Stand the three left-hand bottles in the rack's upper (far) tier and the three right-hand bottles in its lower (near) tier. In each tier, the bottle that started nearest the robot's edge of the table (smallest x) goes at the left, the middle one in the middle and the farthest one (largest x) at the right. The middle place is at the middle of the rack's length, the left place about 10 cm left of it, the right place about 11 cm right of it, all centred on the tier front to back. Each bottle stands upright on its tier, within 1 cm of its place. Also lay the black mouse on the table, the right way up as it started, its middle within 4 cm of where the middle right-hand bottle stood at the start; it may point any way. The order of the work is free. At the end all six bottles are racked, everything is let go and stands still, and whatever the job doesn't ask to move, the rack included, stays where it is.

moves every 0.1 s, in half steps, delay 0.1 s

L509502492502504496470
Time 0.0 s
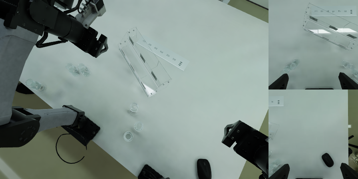C571 R580601252525589537582501443092 L467601328527589537582499443092

L519502485505508493470
L535516454507516487485
L547520424511522478500
L554534385513526474500
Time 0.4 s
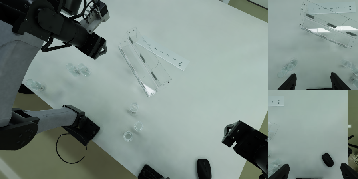C571 R580601252525589537582501443092 L469606325528590534579499439063

L561542366515528470500
L571550358511530466500
L572552363508526465500
L577550369503522462500
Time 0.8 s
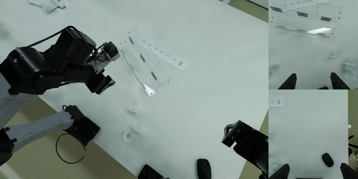C571 R580601252525589537582501443092 L478618299545585527561493421063

L581550368500518459500
L586552364496518460500
L590554360491518461500
L582550375490512465500
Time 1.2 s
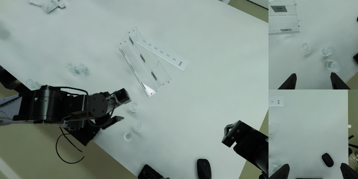C571 R580601252525589537582501443092 L489634267562578508530486406063

L575548386488510469500
L560540415491504476500
L548534438493502482500
L536516468496498488500
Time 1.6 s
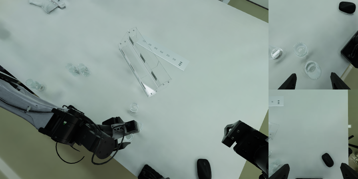C571 R580601252525589537582501443092 L495646252564577499519483403063

L524508486498496491500
L517490496498494491500
L513486500498494491500
L510488502499494493500
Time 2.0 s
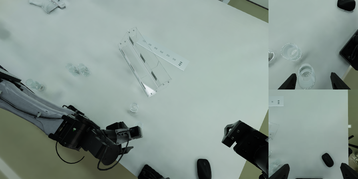C571 R580601252525589537582501443092 L498649249564577498518483403063

L510488502499494493500
L510488502499494493500
L510488502499496493500
L510488502499496493500
